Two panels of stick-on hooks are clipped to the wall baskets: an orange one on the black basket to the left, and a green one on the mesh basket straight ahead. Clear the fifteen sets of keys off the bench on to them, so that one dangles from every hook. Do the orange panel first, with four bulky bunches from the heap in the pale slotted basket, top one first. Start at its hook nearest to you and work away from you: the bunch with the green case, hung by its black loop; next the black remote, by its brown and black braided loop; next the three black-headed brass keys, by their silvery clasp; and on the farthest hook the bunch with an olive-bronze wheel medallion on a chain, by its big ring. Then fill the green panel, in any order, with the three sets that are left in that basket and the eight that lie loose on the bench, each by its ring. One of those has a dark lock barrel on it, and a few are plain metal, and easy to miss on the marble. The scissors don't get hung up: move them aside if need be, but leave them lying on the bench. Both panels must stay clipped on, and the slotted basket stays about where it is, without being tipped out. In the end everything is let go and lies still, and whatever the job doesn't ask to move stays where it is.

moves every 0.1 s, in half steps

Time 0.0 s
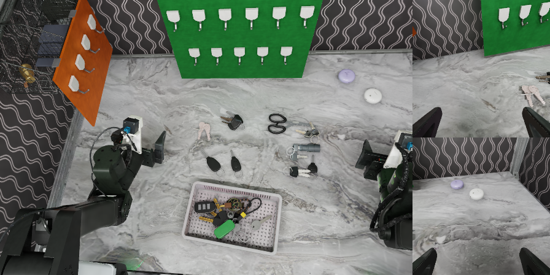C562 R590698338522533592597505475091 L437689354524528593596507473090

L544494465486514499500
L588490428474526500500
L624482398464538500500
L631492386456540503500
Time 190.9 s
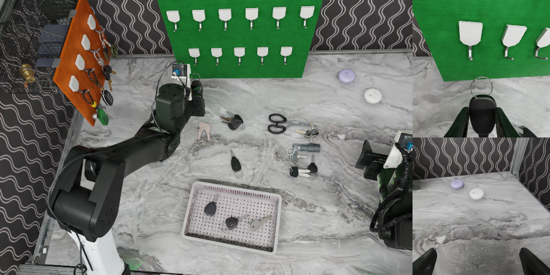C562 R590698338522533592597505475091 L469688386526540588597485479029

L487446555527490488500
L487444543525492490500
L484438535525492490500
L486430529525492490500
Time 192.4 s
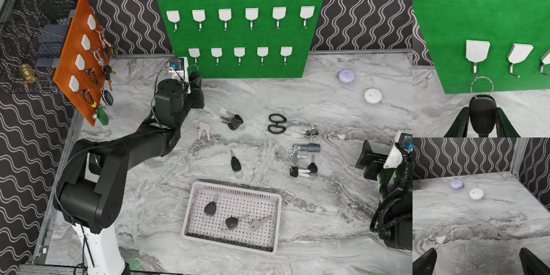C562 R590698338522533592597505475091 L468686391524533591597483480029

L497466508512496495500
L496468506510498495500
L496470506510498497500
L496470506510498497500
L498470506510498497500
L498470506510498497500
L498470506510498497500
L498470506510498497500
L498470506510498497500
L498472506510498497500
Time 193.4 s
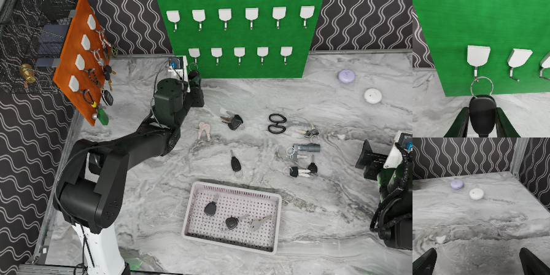C562 R590698338522533592597505475091 L468684392524531592597483481029

L498478504508498498500
L498484502
L498488500
L498490500
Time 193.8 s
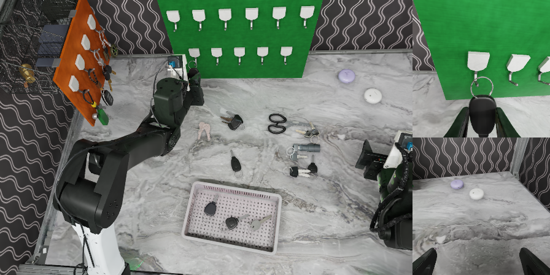C562 R590698338522533592597505475091 L468683393524529593597483481029

L498490500
L498492500
L498498506
L501502512
L501506516
L501514512
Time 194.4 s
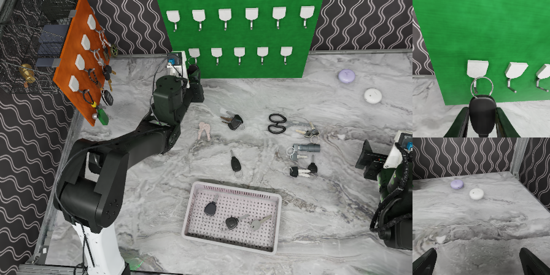C562 R590698338522533592597505475091 L468680394524526593596482480029

L499528510
L499532510
L501532514
L503528514
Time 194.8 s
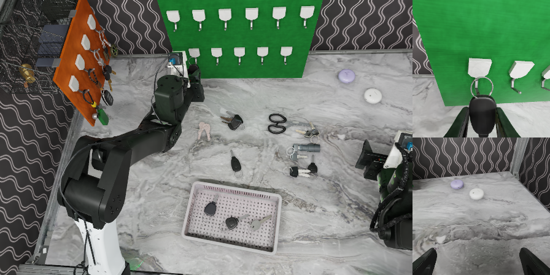C562 R590698338522533592597505475091 L468683396523527593597482481029

L503524510
L500520504
L500516502
L500516500
L500516500
L500516500
L500516500
L500518500
L500518500
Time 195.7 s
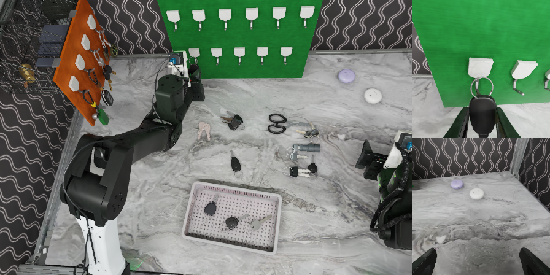C562 R590698338522533592597505475091 L468683397523527594597482481029

L500516500
L502510500
L502508500
L502508500
L502508500
L502506500
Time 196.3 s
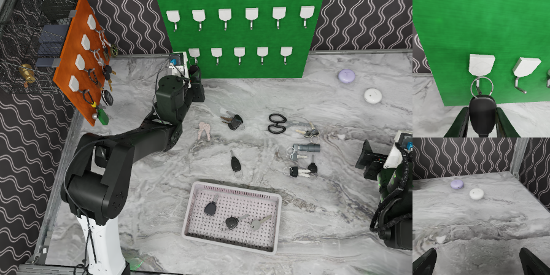C562 R590698338522533592597505475091 L468685397523527593597482481029

L502506500
hold
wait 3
L502508500
L504512502
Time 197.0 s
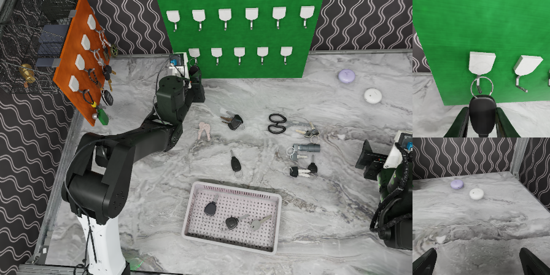C562 R590698338522533592597505475091 L468686397523528593597482481029

L504516502
L504514502
L504512504
L504510504
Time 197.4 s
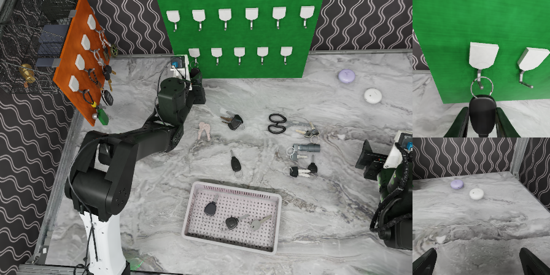C562 R590698338522533592597505475091 L468689397523529593597483481029

L504512506
L504510504
L502508506
L502508506
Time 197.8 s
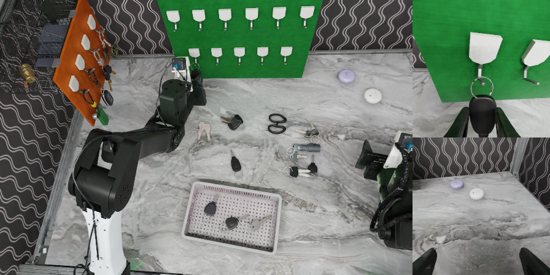C562 R590698338522533592597505475091 L469691398523529593597483481029

L502504506
L502506506
L502508506
L502504506
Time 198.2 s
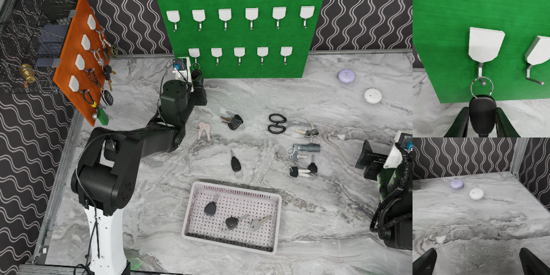C562 R590698338522533592597505475091 L469693399523528593597483481029

L502502504
hold
hold
hold
L502500500500500500514
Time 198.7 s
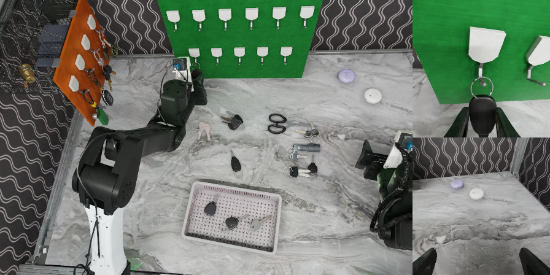C562 R590698338522533592597505475091 L469693399523528593597482481031

L502500500500500500514
L500502498500500500509
hold
hold
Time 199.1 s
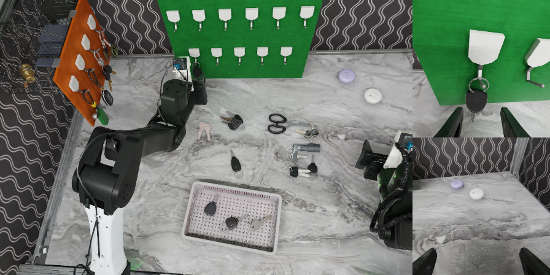C562 R590698338522533592597505475091 L469692399523527593597482481042

L500504498
L500506498
L500506498
L500506498
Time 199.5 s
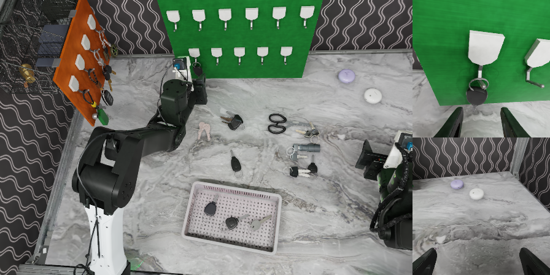C562 R590698338522533592597505475091 L469692399523527593597482481042

L500506498
L500506498
L500506498
L500504498
L500504498
hold
hold
L500504498
L500504498
L500504498
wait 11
L496486474
L491470448
L492448428498500500500
L496404428504500496500
